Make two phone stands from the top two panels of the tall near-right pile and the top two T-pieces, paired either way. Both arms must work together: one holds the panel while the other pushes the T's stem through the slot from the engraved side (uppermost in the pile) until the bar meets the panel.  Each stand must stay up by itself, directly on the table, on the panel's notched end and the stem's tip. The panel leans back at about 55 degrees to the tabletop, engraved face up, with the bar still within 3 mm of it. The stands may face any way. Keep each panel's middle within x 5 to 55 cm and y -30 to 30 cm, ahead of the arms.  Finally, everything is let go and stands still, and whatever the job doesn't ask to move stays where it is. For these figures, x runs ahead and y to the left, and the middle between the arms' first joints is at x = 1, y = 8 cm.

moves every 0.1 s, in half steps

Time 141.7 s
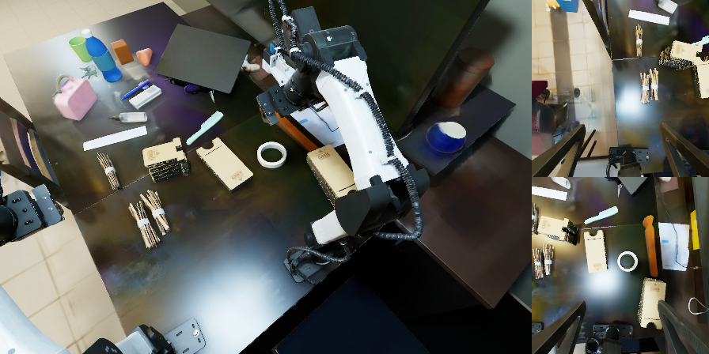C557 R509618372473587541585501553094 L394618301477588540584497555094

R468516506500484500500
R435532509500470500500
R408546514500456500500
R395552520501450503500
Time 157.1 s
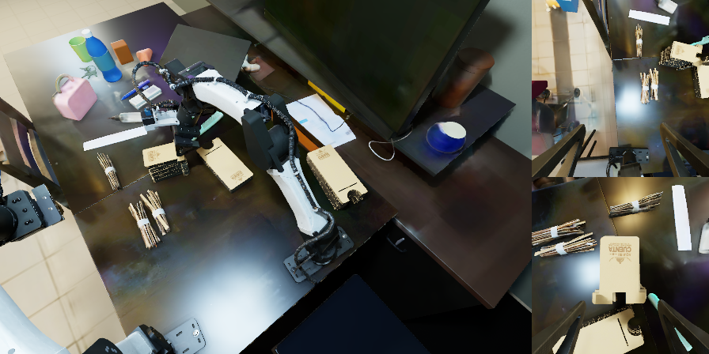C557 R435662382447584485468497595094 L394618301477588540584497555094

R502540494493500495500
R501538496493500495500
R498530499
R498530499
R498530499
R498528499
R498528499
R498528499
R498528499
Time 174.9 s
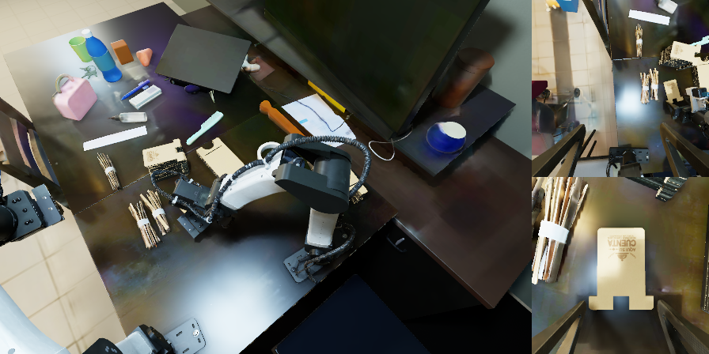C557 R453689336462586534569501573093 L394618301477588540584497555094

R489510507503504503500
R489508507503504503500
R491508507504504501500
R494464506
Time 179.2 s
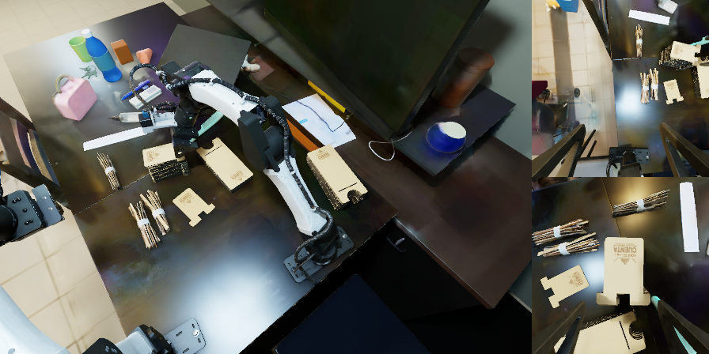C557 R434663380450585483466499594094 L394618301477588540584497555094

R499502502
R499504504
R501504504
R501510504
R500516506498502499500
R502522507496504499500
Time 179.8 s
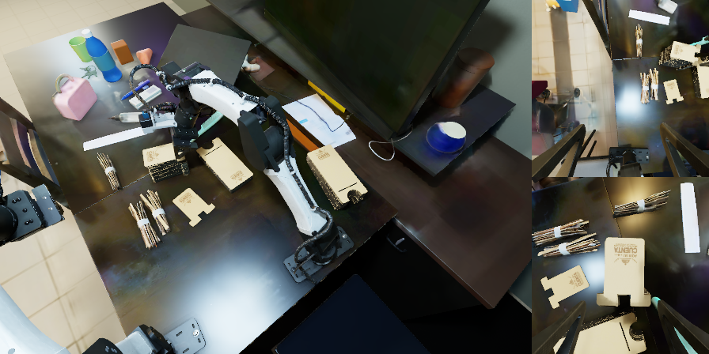C557 R434663380449584482466499594094 L394618301477588540584497555094

R501524509
R501528509496506499500
R500528511496506501500
R501522509497506501500
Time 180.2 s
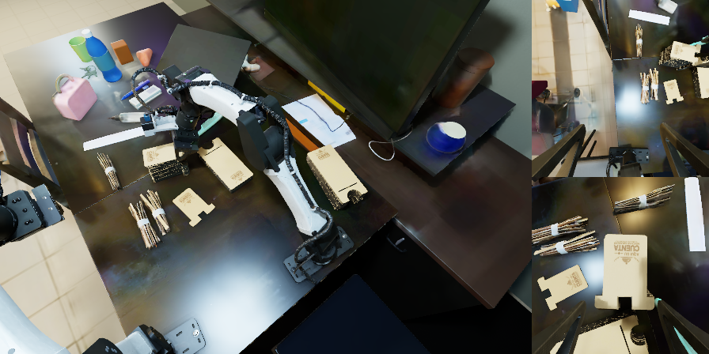C557 R434666380450585481466500594094 L394618301477588540584497555094

R500512511
R499506510
R499498510
R501498509
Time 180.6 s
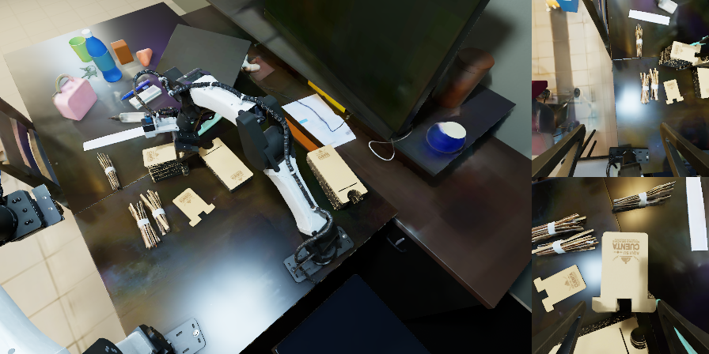C557 R434667381450584482466500594094 L394618301477588540584497555094

R502500507
R502500507
R502500507
R502498507
R502498507
R502498507
R502498507
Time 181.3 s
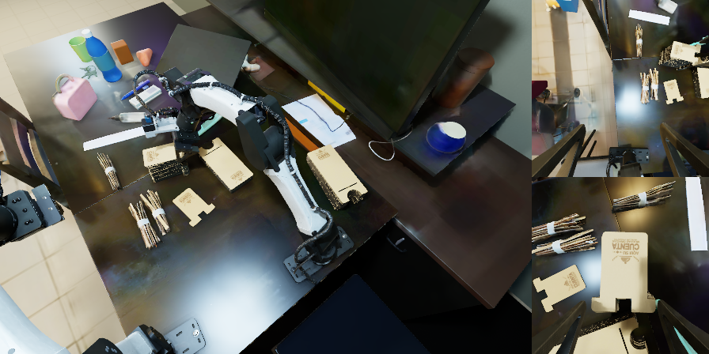C557 R434668381449584482466500594094 L394618301477588540584497555094

R502498507
R501498504
hold
hold
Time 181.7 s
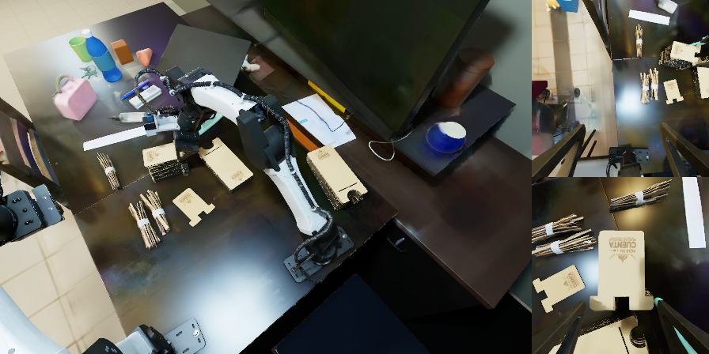C557 R434667382449584482468500595094 L394618301477588540584497555094

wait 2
R500506500
R500510500
R500512500
R500508500
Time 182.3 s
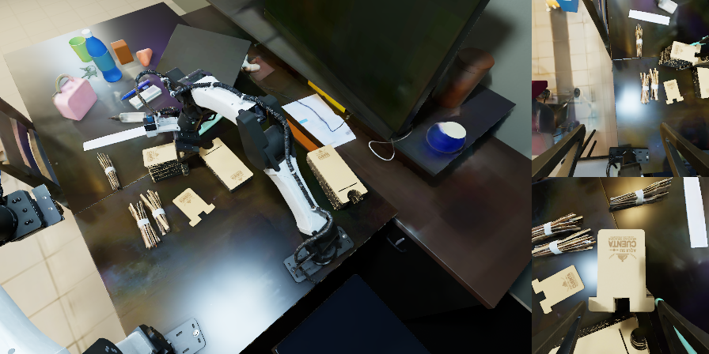C557 R434668382449584482468501595094 L394618301477588540584497555094

hold
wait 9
R503502499
R503504497
hold
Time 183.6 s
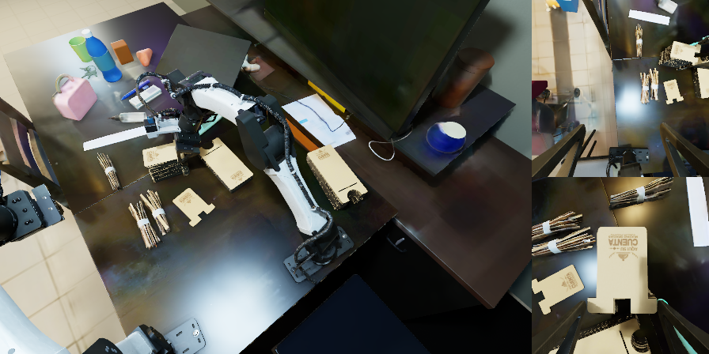C557 R434670381449584482468501595094 L394618301477588540584497555094

R500496500
R500492500
R500492500
R500492500
R500492500
R500492500
R500492500
R500492500
R500492500
R500492500
R500494500
R502494501
R500492500
R500492500
R502490501
R500492500
R500492500
R502492501
R502492501
R500490500
R500490500
R500492500
R500492500
R500492500
R500490500
R500492500
R500492500
R500492500
R500492500
R500490500
R500492500
R500492500
R500492500
R500492500
R500494500
R500494500
R502494501
R500494500
R502496501
R502496501
R502496501
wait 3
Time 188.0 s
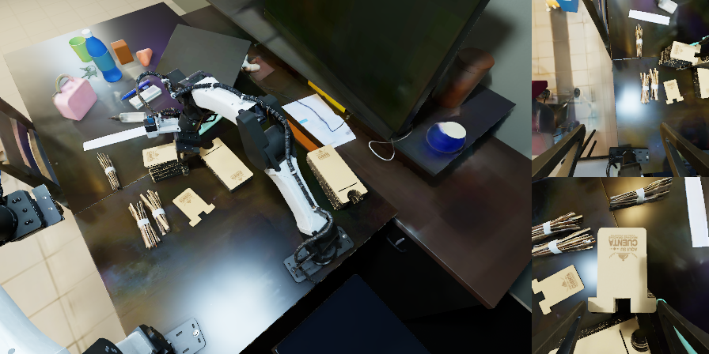C557 R434669381449584482468501595094 L394618301477588540584497555094

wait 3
R500498500
R500496500
R500496500
R499496502
R499494504
R499496502
R499496504
R499496502
R499496504
R499496504
R499496504
R499494504
R499496504
R499496504
R499496502
R499496502
R499496502
R499496502
R499496502
R499496504
R499496502
R499496502
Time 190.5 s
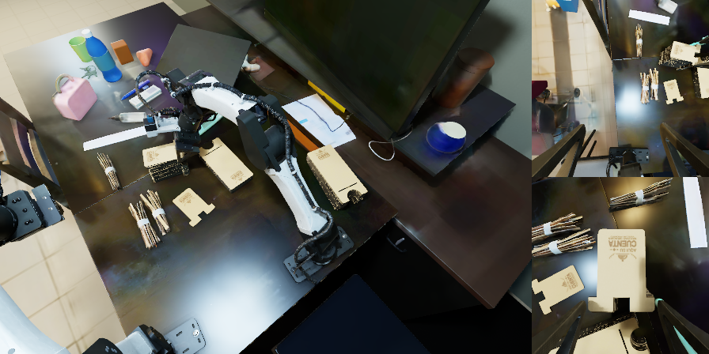C557 R434669381448584482468500595094 L394618301477588540584497555094

hold
hold
R499498502500500500491
R499500502500500500491
R499500502500500500482
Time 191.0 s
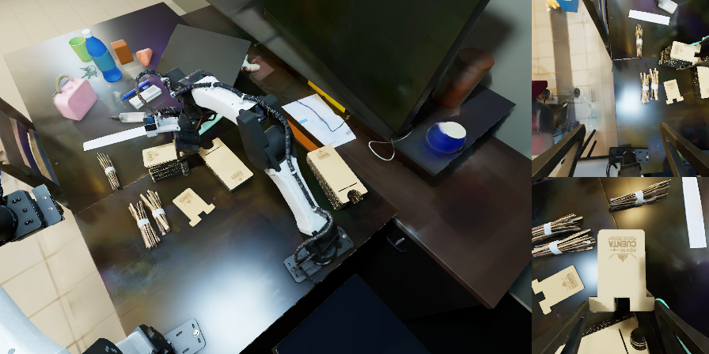C557 R434668382448584483468500595083 L394618301477588540584497555094

R499502502500500500482
R500502500500500500482
R500502500500500500482
R499502502500500500482
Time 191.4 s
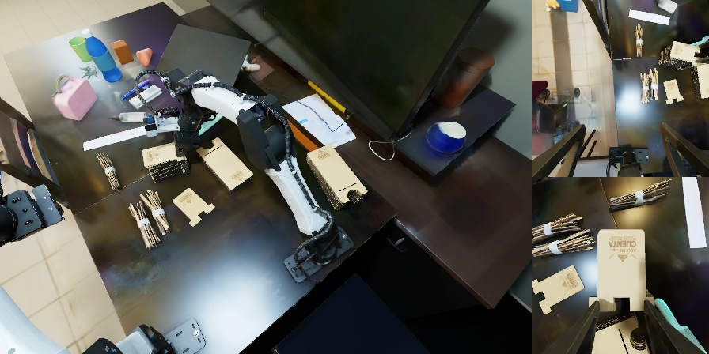C557 R434668382448584483468500595054 L394618301477588540584497555094

R500502500499500497482
R500502500499500497482
R499502502500500500482
R500510500499500497482
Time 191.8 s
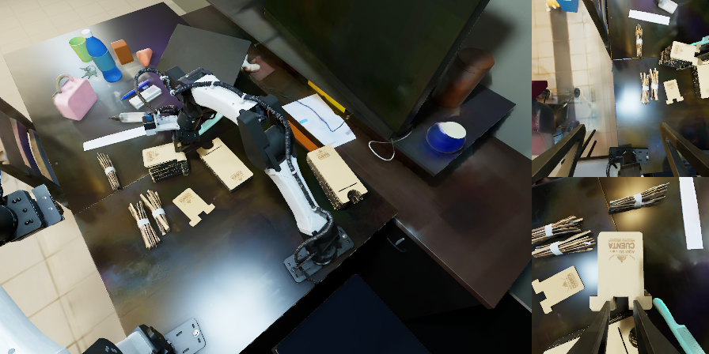C557 R434667382448584483468500595027 L394618301477588540584497555094

R502512501499500497482
R503512499499500497485
R501512498499500497488
R503512499499500497491
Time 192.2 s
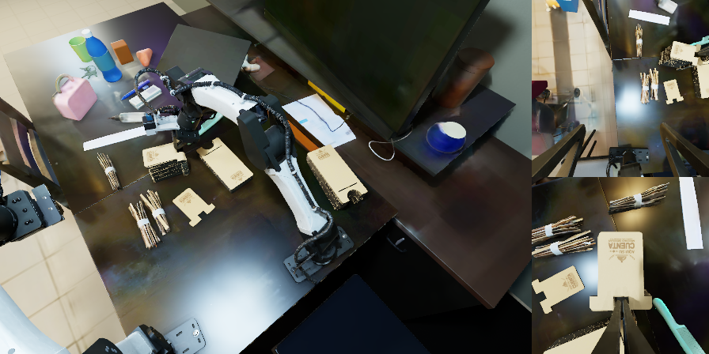C557 R434667382448584483468500595002 L394618301477588540584497555094

R502512501
R503512499
R503512499
R502508501499500497540
R502504501499500497540
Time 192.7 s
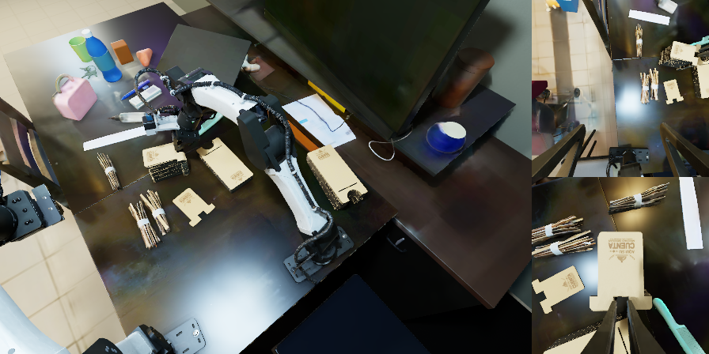C557 R434667382448584483468500595027 L394618301477588540584497555094

R502504501499500497540
R500504500499500497540
R500508500499500497540
R500510500499500497528
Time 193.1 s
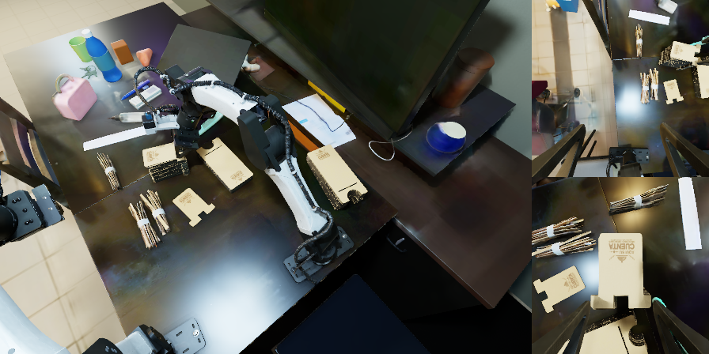C557 R434666382448584483468500595086 L394618301477588540584497555094

R500510500499500497512
R500510500499500497505
R500510500
R500510500
R500514500
R500518500
R500518500
R502518501
R503520499
R503520499
R503520499
R503520499
R503520499
R503520499
R503518499
R503518499
R503518499
R503518499
R503518499
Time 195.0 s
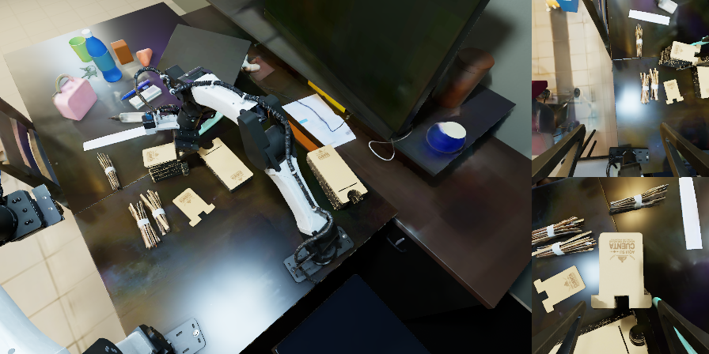C557 R434666382448584483468500595094 L394618301477588540584497555094

R503518499
R503514499
R500512500
R499508502
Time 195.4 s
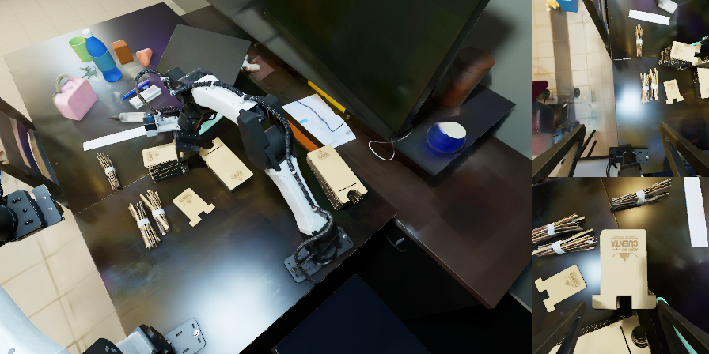C557 R435668381449584482468501595094 L394618301477588540584497555094

R497506503
R497506503
R497506503
R497506503
R497506503
R497506503
R497506503
R497506503
R497506503
R496504505
R494502506503500503500
R494502506
R494502506
R497502503
hold
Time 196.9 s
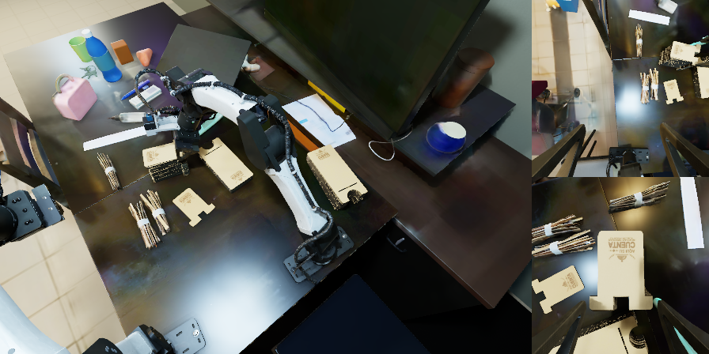C557 R434667382448584483468499595094 L394618301477588540584497555094

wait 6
R501504498
hold
R501504498
hold
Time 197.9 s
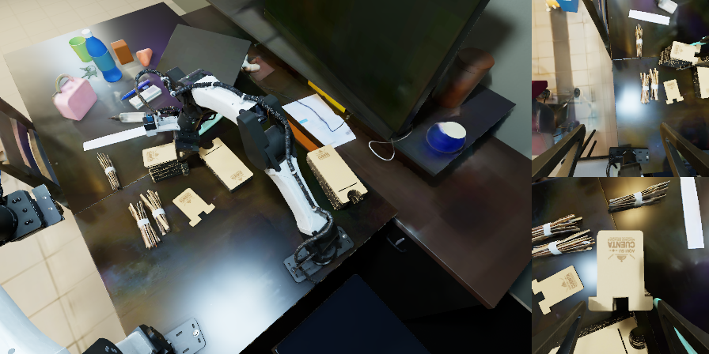C557 R434668382448584483468499595094 L394618301477588540584497555094

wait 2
R501506498
R503512497499500497500
R503512497
R500504500
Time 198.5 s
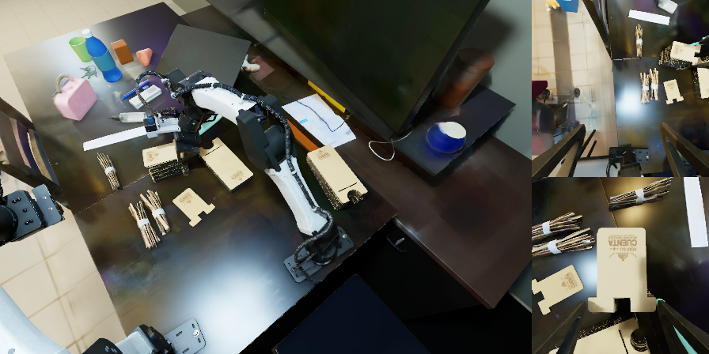C557 R434669382449584483468500595094 L394618301477588540584497555094

hold
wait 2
R500500500500500500491
R500498500500500500491
R500498500500500500482
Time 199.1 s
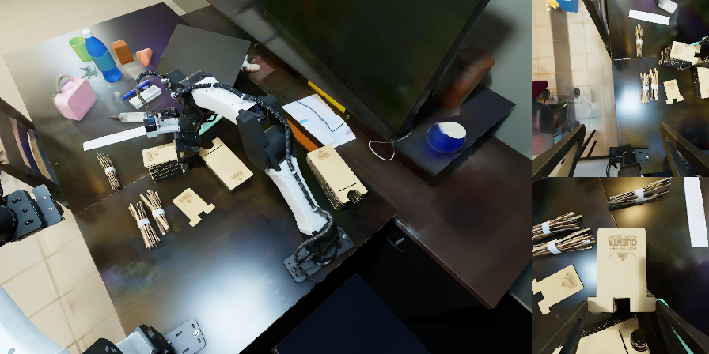C557 R434669382449584483468500595088 L394618301477588540584497555094

R500498500500500500482
R500498500500500500482
R500498500500500500491
R500498500500500500491
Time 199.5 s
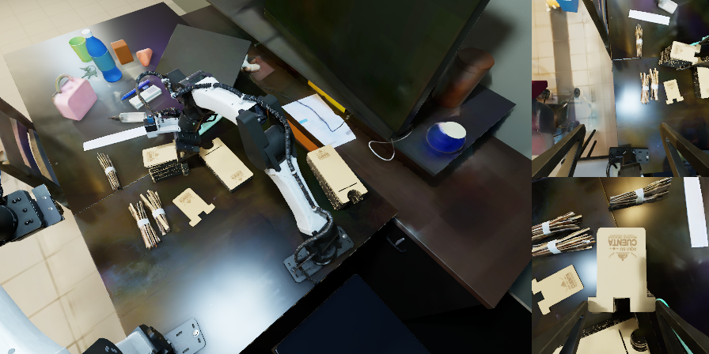C557 R434669382449584483468500595088 L394618301477588540584497555094

R500498500500500500491
R500470500
R500442500
R515446463500516500490
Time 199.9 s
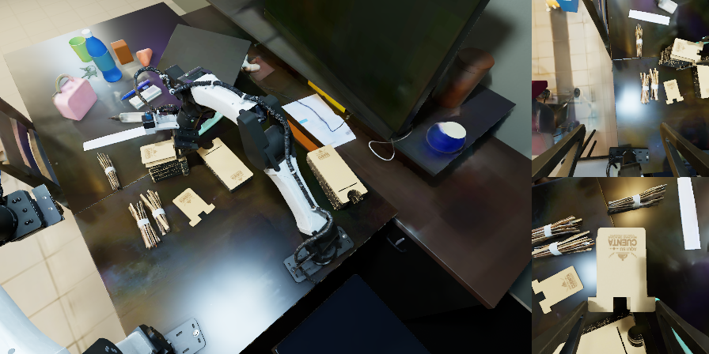C557 R433665383447583484469498595088 L394618301477588540584497555094

R538468422498530499490
R558490387494544498490
R539462384506550506490
R528460391509556510490
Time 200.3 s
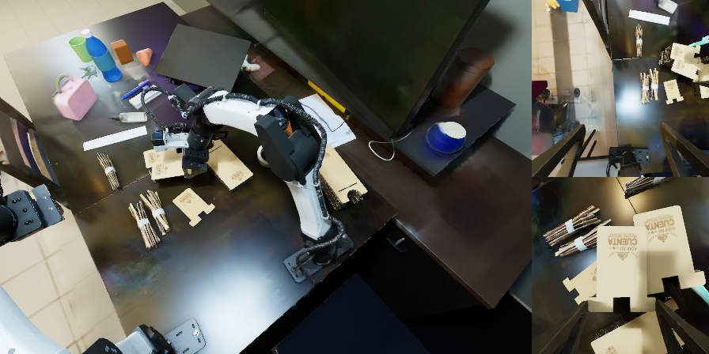C557 R445668363452587488486505599088 L394618301477588540584497555094

R524464404510560512490
R525470418510564514490
R525470424510564514490
R520482437509566516490
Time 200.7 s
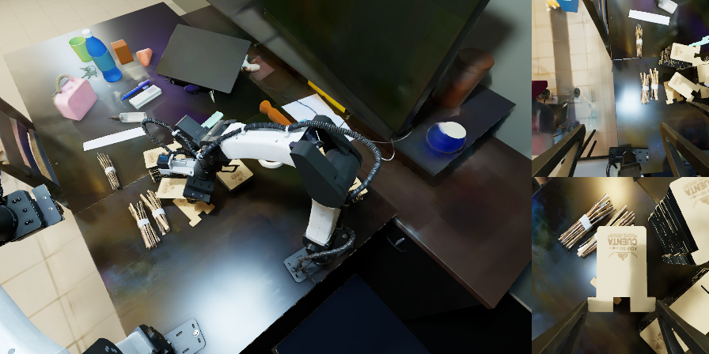C557 R452669344453588502510503599088 L394618301477588540584497555094

R516492448509566516490
R513510464509568516490
R511520476510568514490
R507526487509570516490
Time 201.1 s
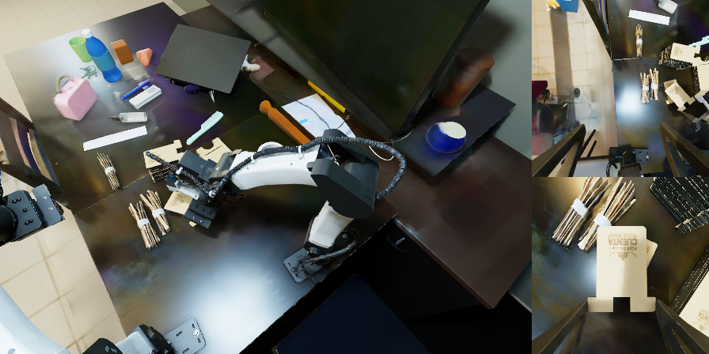C557 R457677334457589515535501594088 L394618301477588540584497555094

R501530496508570518490
R497532501510570520490
R497540501510568519490
R494536506509552516490
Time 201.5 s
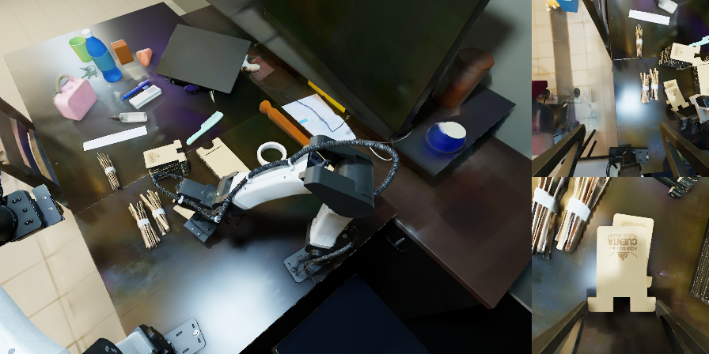C557 R459685330462588528559500580088 L394618301477588540584497555094

R492530512508536513490
R488512517507522515490
R486504516508514513490
R492504512507510511490
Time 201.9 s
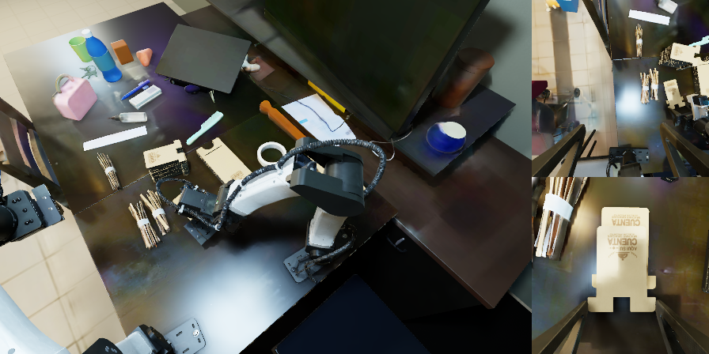C557 R458689331462587533567501574088 L394618301477588540584497555094

R495504509508508507490
R497502508506506506490
R500500506505506504490
R501500504505504504490
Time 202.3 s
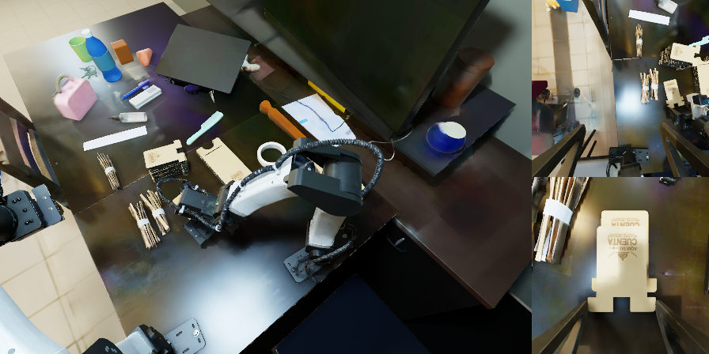C557 R457689332461586534568501574088 L394618301477588540584497555094

R501500504506504502490
R501500504506504502490
R502500505506504502490
R502500505506504502490
R503500503504504501490
R503500503504504501490
R503500503504504501490
R503500503504504501490
R503500503504504501490
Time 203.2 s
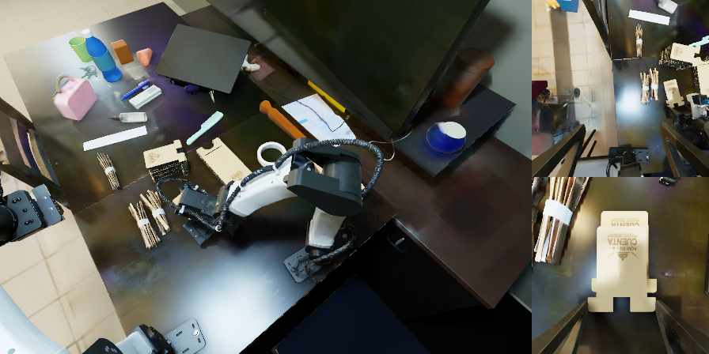C557 R457690332461586534568501573088 L394618301477588540584497555094

R503500503504504501490
hold
hold
hold
